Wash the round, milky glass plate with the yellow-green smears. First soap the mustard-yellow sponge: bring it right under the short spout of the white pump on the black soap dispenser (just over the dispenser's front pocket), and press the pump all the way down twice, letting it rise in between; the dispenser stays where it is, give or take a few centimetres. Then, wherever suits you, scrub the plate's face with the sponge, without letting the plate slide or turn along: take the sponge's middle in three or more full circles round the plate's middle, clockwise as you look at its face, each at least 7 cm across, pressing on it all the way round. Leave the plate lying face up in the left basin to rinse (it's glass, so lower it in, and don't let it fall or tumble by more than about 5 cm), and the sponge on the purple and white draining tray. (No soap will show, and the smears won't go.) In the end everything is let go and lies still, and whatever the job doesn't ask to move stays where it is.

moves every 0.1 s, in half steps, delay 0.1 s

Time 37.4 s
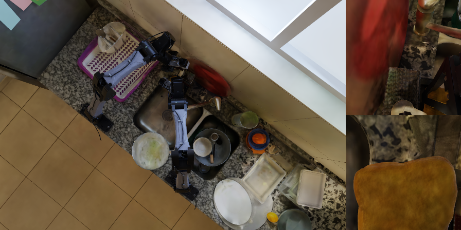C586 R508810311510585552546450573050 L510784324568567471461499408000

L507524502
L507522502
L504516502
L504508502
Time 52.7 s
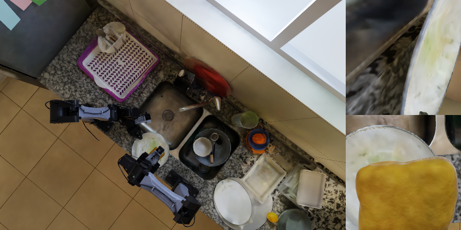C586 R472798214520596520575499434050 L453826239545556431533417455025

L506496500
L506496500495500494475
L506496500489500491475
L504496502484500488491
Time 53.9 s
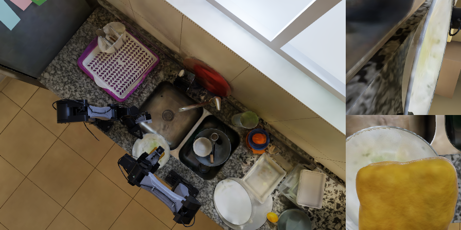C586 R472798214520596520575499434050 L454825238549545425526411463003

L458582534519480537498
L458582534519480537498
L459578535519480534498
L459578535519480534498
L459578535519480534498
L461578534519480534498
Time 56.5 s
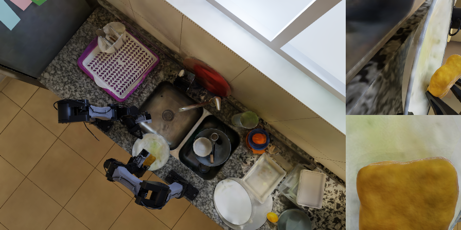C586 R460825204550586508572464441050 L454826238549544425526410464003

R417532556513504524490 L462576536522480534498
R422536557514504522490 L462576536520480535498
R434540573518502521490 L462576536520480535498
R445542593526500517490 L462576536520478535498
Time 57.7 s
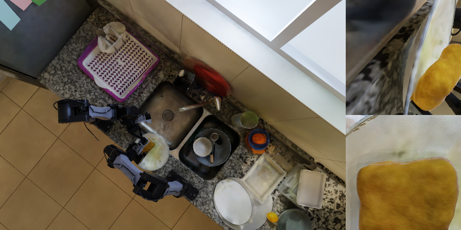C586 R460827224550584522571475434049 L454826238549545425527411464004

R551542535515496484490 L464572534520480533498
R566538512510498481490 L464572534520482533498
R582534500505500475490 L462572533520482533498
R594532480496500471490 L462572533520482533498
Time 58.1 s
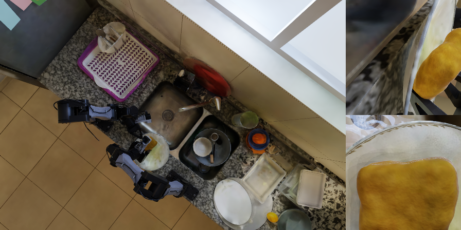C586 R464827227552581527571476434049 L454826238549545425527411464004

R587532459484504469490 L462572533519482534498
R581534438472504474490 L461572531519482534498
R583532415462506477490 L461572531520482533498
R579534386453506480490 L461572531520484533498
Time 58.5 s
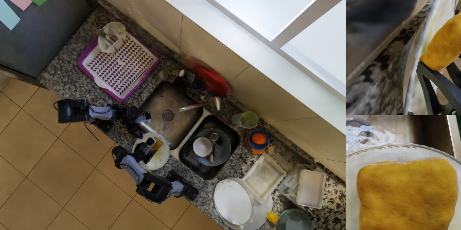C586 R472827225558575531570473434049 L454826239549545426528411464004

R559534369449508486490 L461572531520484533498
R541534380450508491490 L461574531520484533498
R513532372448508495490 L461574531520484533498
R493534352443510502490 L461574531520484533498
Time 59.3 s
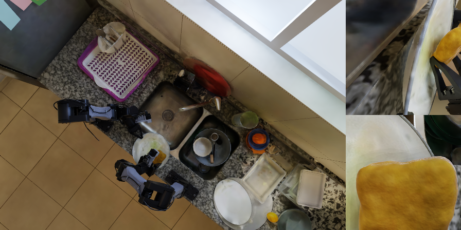C586 R476826206560577520571461441049 L454826239549545426528411464004

R415526439467514523490 L461574531520484533498
R408524461474512522490 L462574533520482533498
R410524472480510523490 L464574534520482533498
R410524494487508525490 L464574534520482533498
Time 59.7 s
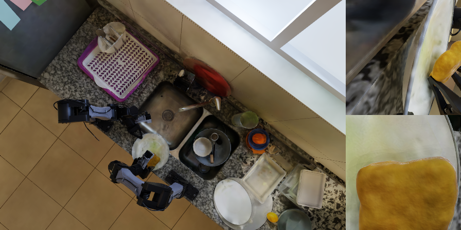C586 R466826203554584511572462441049 L454826238549545425527411464004

R407524512495506525490 L464574534520480533498
R417526514496504522490 L464574534520480533498
R422530536503504521490 L464574534520480533498
R422532554508504522490 L465574536520480533498
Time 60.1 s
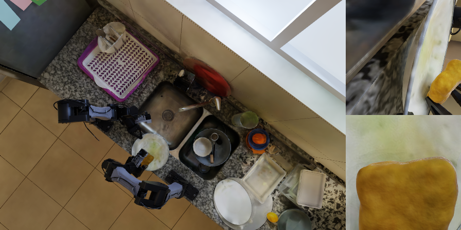C586 R457824205548587511573467440049 L454826238548545425527411464004

R427536553510502521490 L465574536520480533498
R438540572516500518490 L465574536520480533498
R448544590522498516490 L465574536520480533498
R451544590522498516490 L466574534520480533498
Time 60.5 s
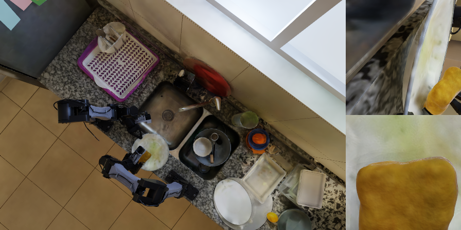C586 R454825211546588512572471437049 L453826238548545425526411464004

R473546595525496510490 L466574534519480534498
R492548597528494505490 L466572534519478534498
R494548587527494503490 L466572534519478534498
R517552581526496496490 L466572534520480533498
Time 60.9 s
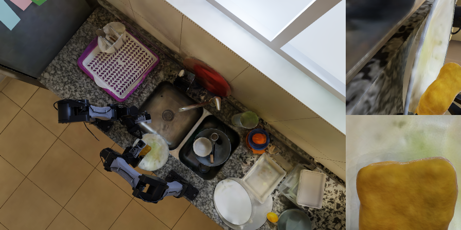C586 R454826220545588517572476435049 L453826238548545425527411464004

R534554576525494489490 L466572534520480533498
R528552566522496492490 L466572534520480533498
R538550549519496489490 L466572534519480534498
R554550535515498484490 L466572534519480534498
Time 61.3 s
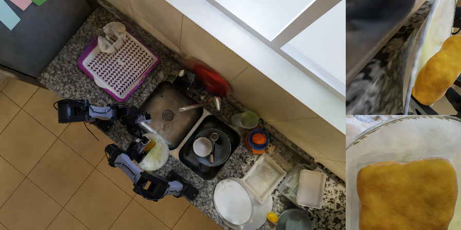C586 R461827226551583524571475434049 L453826238548545425526411464004

R567544516510498481490 L465572533519480534498
R582540497505500475490 L465572533519480534498
R587536475491502471490 L464572531519482534498
R598532460484502466490 L464572531519482534498
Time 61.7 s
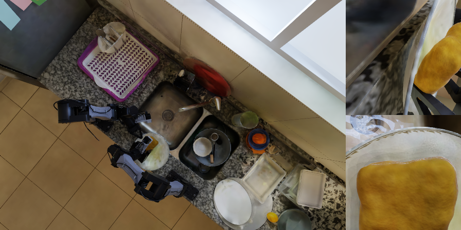C586 R465827227553579529571476434049 L454826239549545426527411464004

R590528435472504471490 L461572531519482534498
R585530415461506476490 L460572530519482534498
R574524390455508481490 L460572530519484534498
R557526379451508487490 L460572530520484533498
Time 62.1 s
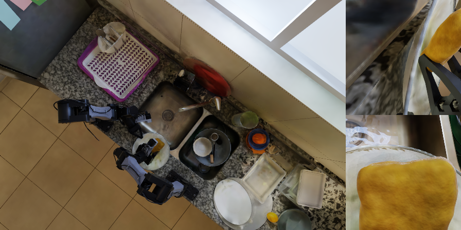C586 R475827224559575531570472434049 L454826239550545426528411464004

R543528378450508491490 L460572530520484533498
R524530387452508494490 L460574530519484534498
R510532396455510497490 L460574530520484533498
R500532405457510500490 L460574530519484534498
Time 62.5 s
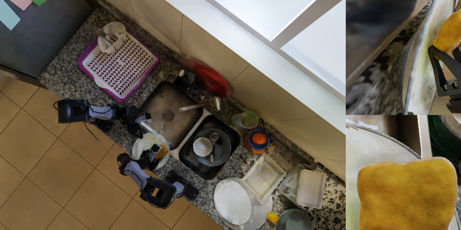C586 R479827214561575525569464437049 L454826239550545426528411464004

R495532412462512502490 L460574530520484533498
R493530419463512503490 L460574530519484534498
R491526423464512505490 L460574530519484534498
R488524428467512505490 L460574530519484534498
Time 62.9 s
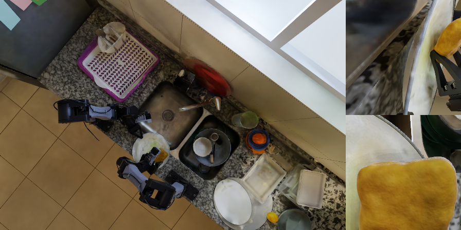C586 R479826209562575521569460439049 L454826239550545426528411464004

R485522431468512506490 L460574530519484534498
R484520432470512508490 L460574530519484534498
R484520439471510506490 L460574530520484533498
R487520445472510508490 L460574530519484534498
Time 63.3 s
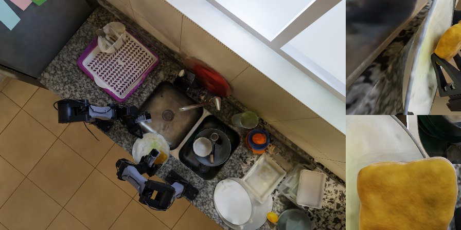C586 R478826206562576518568458440049 L454826239550545426528411464004

R488518450474510507490 L460574530519484534498
R489518451476510505490 L460574530519484534498
R491518453476510505490 L460574530520484533498
R491518453476510505490 L460574530519484534498
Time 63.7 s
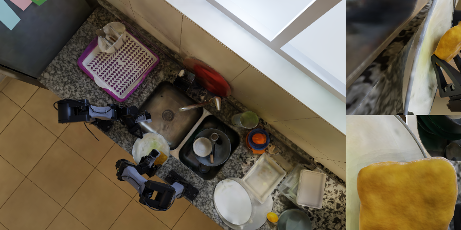C586 R478826205562577517568458440049 L454826239550545426527411464004

R491518453476510505490 L460574530519484534498
R489518454476510505490 L460574530519484534498
R489518454476510505490 L460574530519484534498
R491516453476510505490 L460574530519484534498
R489516454476510505490 L460574530520484533498
R489516454476510505490 L460574530519484534498
R489516454477510507490 L460574530520484533498
R461516446475508511490 L461574531520484533498
R432514437473508518490 L461574531520484533498
R422514435473508521490 L461574531520482533498
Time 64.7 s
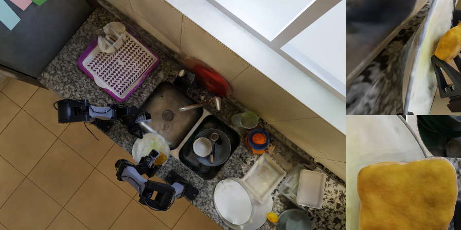C586 R476826204561578515569458441049 L454826238549545425527411464004

R411516453477510522490 L462574533520482533498
R413518473480510520490 L462574533520482533498
R420520482483510517490 L462574533520482533498
R419520501490506519490 L462574533520482533498
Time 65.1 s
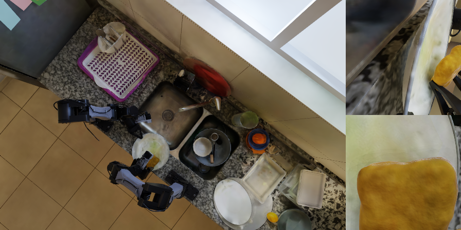C586 R463824202551585510572463442049 L454826238549545425527411464004

R417520517497506521490 L462574533520482533498
R426522519497504518490 L462574533520482533498
R428524539503504519490 L462574533520482533498
R428528557509504519490 L462574533520482533498
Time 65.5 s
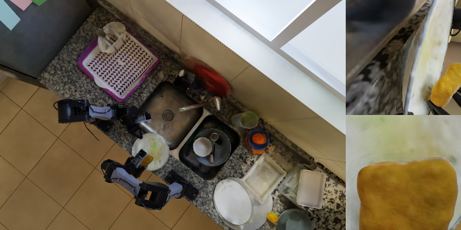C586 R456824204547588511574468441049 L454826238549545425527411464004

R438530557509504516490 L462574533520482533498
R452536573516502512490 L462574533520482533498
R464540590522498510490 L462574533519482534498
R468540588522496507490 L462574533519480534498
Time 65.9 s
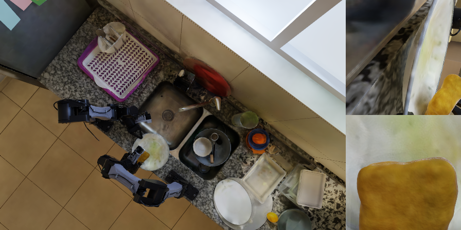C586 R451823210543590511573473437049 L454826238549545425526411464004

R488542596525496502490 L462574533520480535498
R506542598529496496490 L462574533520480535498
R507542587527496498490 L462574533519480534498
R527540580525494492490 L462572533519480534498
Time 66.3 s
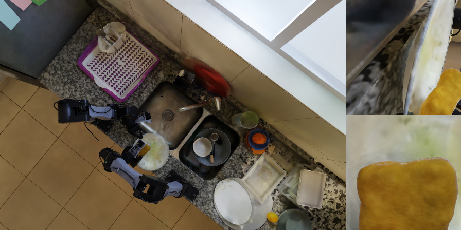C586 R454825221543588519572479434049 L454826238549545425527411464004

R543542574524494485490 L462572533519480534498
R535542562518494487490 L462572533519480534498
R545534546515496484490 L462572533519482534498
R557526530514496480490 L462572533519482534498
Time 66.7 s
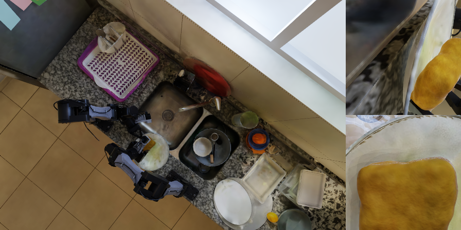C586 R460827226549584523571477433049 L454826238549545425527411464004

R578522514510496472490 L462572533519482534498
R591516495507496468490 L462572533519482534498
R580508476494498471490 L462572533519482534498
R575506459484500472490 L461572531519482534498
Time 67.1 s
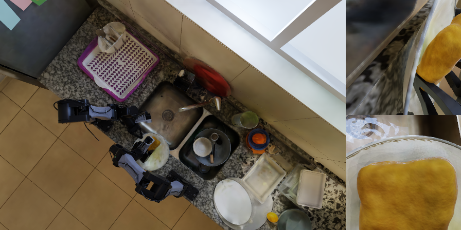C586 R469827226556578528570474433049 L454826239549545426527411464004

R575506437473502475490 L461572531519482534498
R578504419466502476490 L461572531519482534498
R565506398461504483490 L461572531519482534498
R546510386458504489490 L461572531519482534498
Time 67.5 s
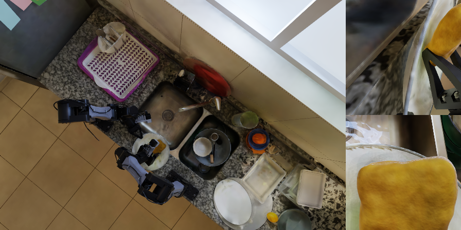C586 R477827221561575525568467434049 L454826239549545426527411464004

R527512400464504495490 L461574531519482534498
R501516401465504499490 L461574531519482534498
R480518398467506505490 L461574531519482534498
R473518402468508506490 L461574531519482534498
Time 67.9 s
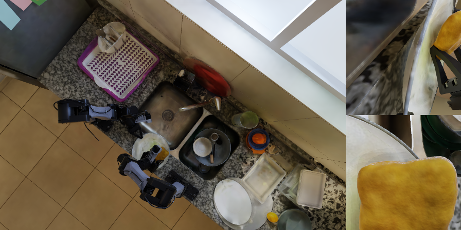C586 R479826209562576518568458440049 L454826239549545426527411464004

R451518413469510513490 L461574531519482534498
R430514423472514519490 L461574531519482534498
R424514431473514521490 L461574531519482534498
R414514450477512522490 L461574531519482534498
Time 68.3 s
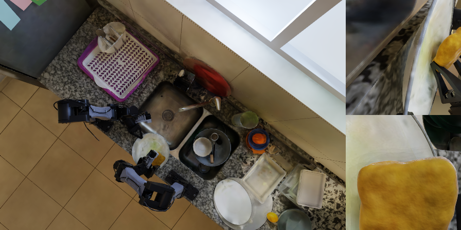C586 R471825202556582514572461442049 L454826238549545425527411464004

R414516471480510520490 L461574531519482534498
R422518483483508517490 L461574531519482534498
R419518501489506518490 L461574531519482534498
R418518518496506520490 L461574531519482534498
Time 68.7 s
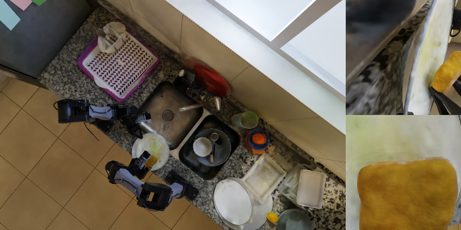C586 R462824202550586510573465441049 L454826238549545425527411464004

R429520519497504518490 L461574531519482534498
R431524539503504519490 L462574533519482534498
R429528559510504518490 L462574533519482534498
R439530558510502515490 L462574533519482534498
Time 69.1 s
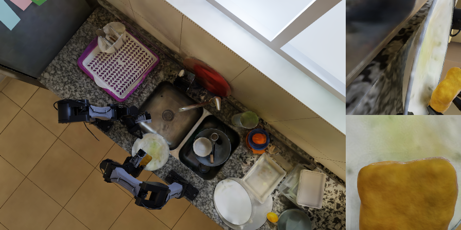C586 R454823205545589510574470440049 L454826238549545425527411464004

R455534573515500511490 L462574533519482534498
R465536591522498507490 L462574533519482534498
R468538588524498506490 L462574533519480534498
R489538594527496500490 L462574533519480537498
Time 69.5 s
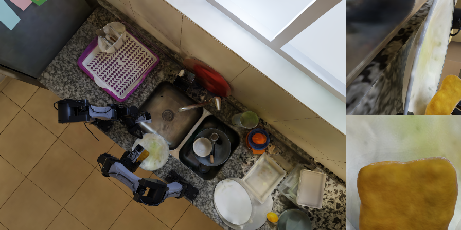C586 R451824214542590513573475436049 L454826238549545425526411463004

R510540597529496496490 L462574533519480537498
R512542587526496496490 L462574533517480535498
R534544579524496487490 L462572533519482534498
R549544572523494480490 L462572533519482534498
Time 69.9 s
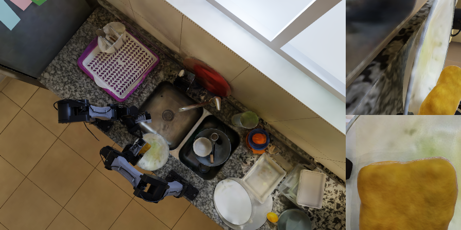C586 R454825222543588520572480433049 L454826238549545425526411464004

R538540559518494484490 L461572531519482534498
R552538542516494481490 L461572531517482535498
R562532528513494478490 L461572531517482535498
R571522505507496475490 L461572531517482535498
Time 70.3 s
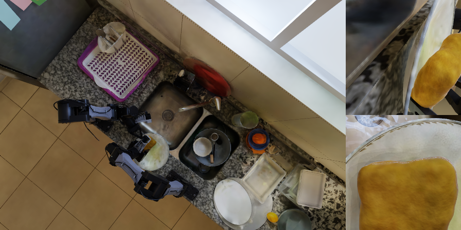C586 R462827227550583525571478433049 L454826239549545426526411463004

R575510488500498473490 L461572531517482535498
R576508469489500472490 L461572531517482535498
R588510452482500468490 L461572531517482535498
R583516434472502471490 L461572531517482535498
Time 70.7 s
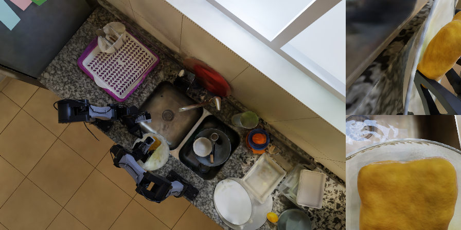C586 R469827226556578529570474433049 L454826239550545426527411464004

R582516418465504475490 L461572531519482534498
R570518397460504482490 L461572531519482534498
R551516379455504488490 L460572530519482534498
R535516390458506491490 L460572530519482534498
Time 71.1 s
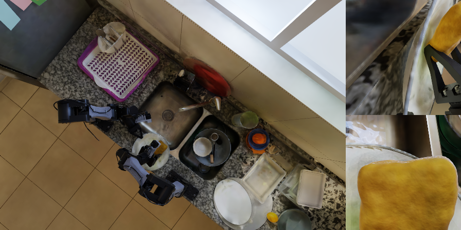C586 R478827219561575525568467435049 L454826239550545426527411464004

R506518388458506497490 L460574530519482534498
R484522390460508503490 L460574530519482534498
R475522392463508506490 L460574530519482534498
R450520406466512513490 L461574531519482534498
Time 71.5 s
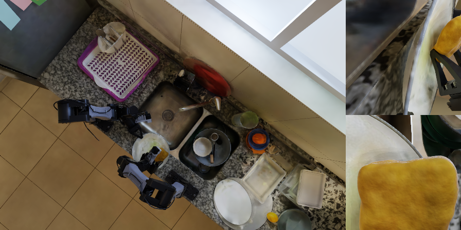C586 R479826209562576519569459441049 L454826239550545426527411464004

R429520418469514519490 L461574531519482534498
R423520429470514521490 L460574530519482534498
R414520450474512522490 L461574531519482534498
R413522470479512521490 L461574531519482534498
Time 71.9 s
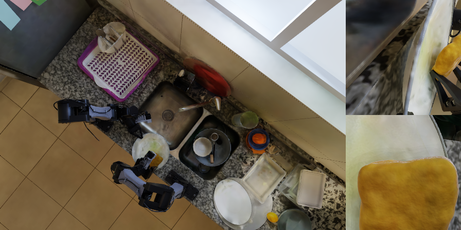C586 R470826202556582514572461442049 L454826239550545426527411464004

R418522479483510520490 L461574531519482534498
R418522497489508520490 L461574531519482534498
R421522510494506521490 L461574531519482534498
R422524517497504521490 L461574531519482534498
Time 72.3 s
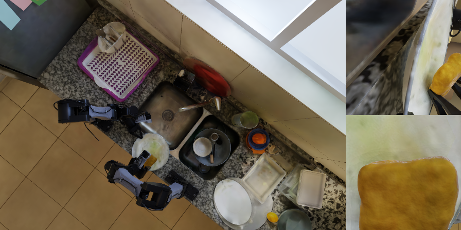C586 R461825203550586510573465441049 L454826238549545426527411464004

R440526513496504517490 L461574531519482534498
R443528520499504517490 L462574533519482534498
R446530523500504516490 L462574533519482534498
R447534527502502514490 L462574533519482534498
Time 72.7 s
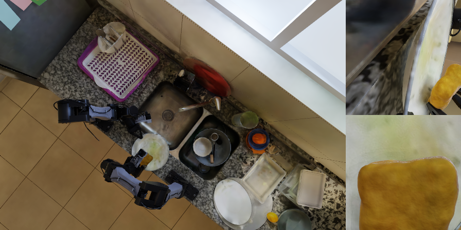C586 R456824205547588510574468440049 L454826238549545425526411464004

R450536528503502513490 L462574533519482534498
R453538528503500513490 L462574533520480535498
R453536528503500513490 L462574533519480537498
R452536531506500513490 L462574533519480537498
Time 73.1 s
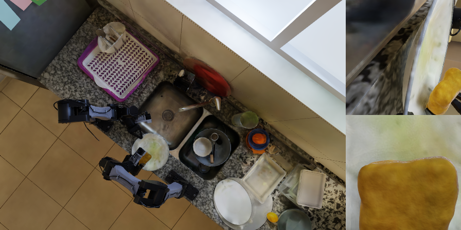C586 R454824207546588510573469439049 L454826238549545425526411464004

R451536535507498515490 L462574533520480535498
R449536533507498515490 L462574533519480534498
R451536532507498515490 L462574533519480534498
R451538529507498515490 L462574533519480534498
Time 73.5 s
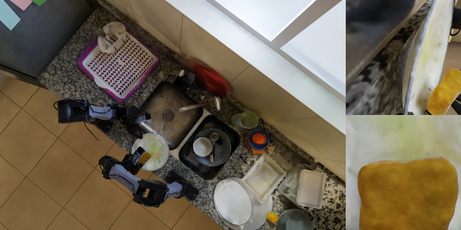C586 R453824208546588510572470438049 L454826238549545425526411464004

R453536528507496515490 L462574533519480534498
R453536528507496515490 L462574533520480535498
R454538527507496515490 L462574533519480534498
R454538527507496515490 L462574533519480534498
R454538527506496513490 L462574533519480534498
R454538527506496513490 L462574533519480534498
R454538527506496513490 L462574533519480534498
R454538527506498513490 L462574533519480534498
R454538527507498515490 L462574533519480534498
R454538527507498515490 L462574533519480534498
R465528527507498520490 L462574533519480534498
R477516531508500525490 L462574533519480534498
R496506535507502536490 L462574533519480534498
R513494536507502544490 L462574533519480534498
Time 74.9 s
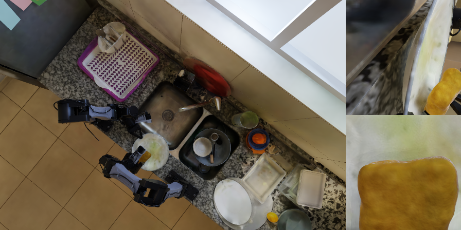C586 R454825210540591511573475437049 L454826238549545425526411464004

R534496534504504547490 L462574533519480534498
R543502529504502547490 L462574533519482534498
R531524523502500538490 L462574533519482534498
R514536519502496530490 L462574533519482534498
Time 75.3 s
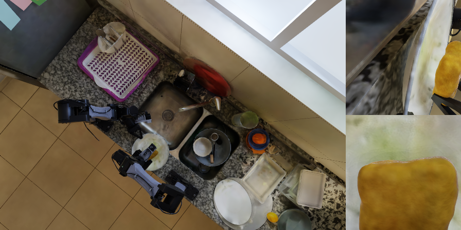C586 R463823213524597511573490432049 L454826238549545425527411464004

R487540519503492521490 L462574533519482534498
R479536516503492516490 L462574533519482534498
R475526517503494513490 L462574533519482534498
R481522514504496510490 L462574533519482534498
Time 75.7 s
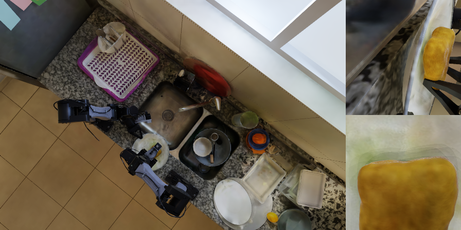C586 R465828214516598510574495433049 L454826238549545425527411464004

R486518512501498507490 L462574533519482534498
R489516509 L462574533519482534498
R489514509 L462574533519482534498
R489514509 L462574533519482534498
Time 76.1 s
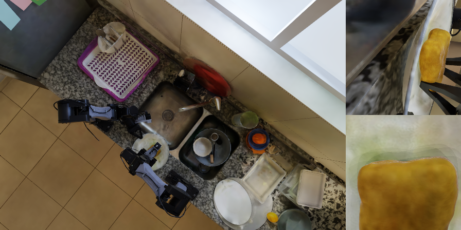C586 R465829214514598511574497433049 L454826238549545425527411464004

R489514509 L462574533519482534498
R491514508 L462574533519482534498
R491514505 L462574533519482534498
R493514504 L462574533519482534498
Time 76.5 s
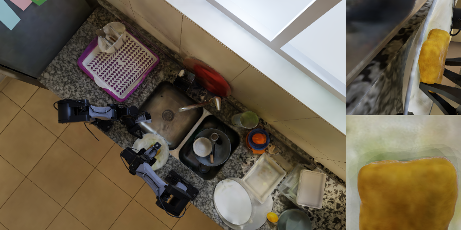C586 R464829215513598512574498433049 L454826238549545425527411464004

R493512504 L462574533519482534498
R493512504 L462574533519482534498
R493512504 L462574533519482534498
R493512504 L462574533519482534498
R493512504 L462574533519482534498
R494512502 L462574533519482534498
R494510502 L462574533519482534498
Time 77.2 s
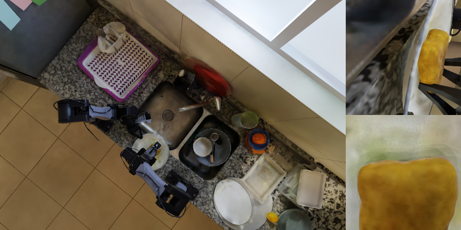C586 R464829215513598512574498433049 L454826238549545425527411464004

R497510503 L462574533519482534498
R497508503 L462574533519482534498
R497504503500498500521 L462574533519482534498
R497500503500498500521 L462574533519482534498
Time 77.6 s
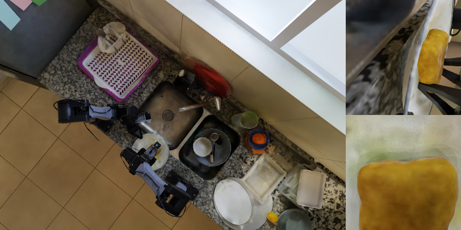C586 R464829215513598512575498433050 L454826238549545425527411464004

R501494504503500497518 L462574533519482534498
R507486505506500495500 L462574533519482534498
R510482505508500493500 L462574533519482534498
R511478506509500492500 L462574533519482534498
R511478506509500492500 L462574533519482534498
R512478508509502492500 L462572533519482534498
R512478508509502492500 L462574533519482534498
R512478508509502492500 L462574533519482534498
